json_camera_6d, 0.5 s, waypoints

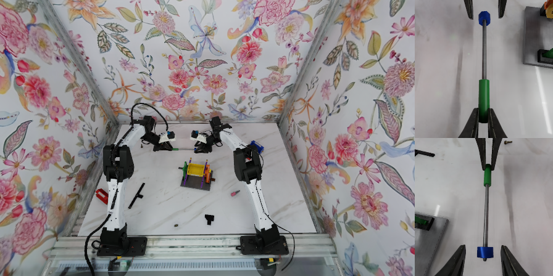R -63 60 1017, -77 43 47, -3 -76 65, 42. L -216 60 1021, 66 48 58, -1 78 -63, 12. Camera 901, 0 -64 -77
{"right": {"position": [-0.063, 0.060, 1.017], "rotation": [-0.634, -0.493, -0.596, -0.026, -0.757, 0.653], "gripper": 0.042}, "left": {"position": [-0.216, 0.060, 1.021], "rotation": [0.751, -0.413, -0.515, -0.006, 0.776, -0.631], "gripper": 0.012}}

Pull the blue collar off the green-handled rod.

{"right": {"position": [-0.062, 0.065, 1.023], "rotation": [-0.638, -0.502, -0.583, -0.019, -0.747, 0.664], "gripper": 0.042}, "left": {"position": [-0.216, 0.061, 1.021], "rotation": [0.751, -0.413, -0.515, -0.007, 0.775, -0.632], "gripper": 0.000}}
